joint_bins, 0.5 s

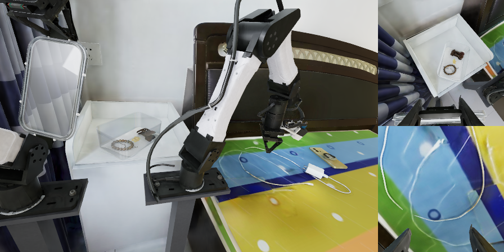R joints -69 108 71 -43 3 50, 132 -532 120, 2 -18 -98, -88 47 -10, 70. L joints -16 48 83 -85 10 9, 149 107 412, 57 -35 -74, -49 -87 3, 45. Camera -320 -37 440, 84 -30 -45, -27 -95 14

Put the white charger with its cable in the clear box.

113 165 167 132 130 139 198 127 129 129 127 127 127 75
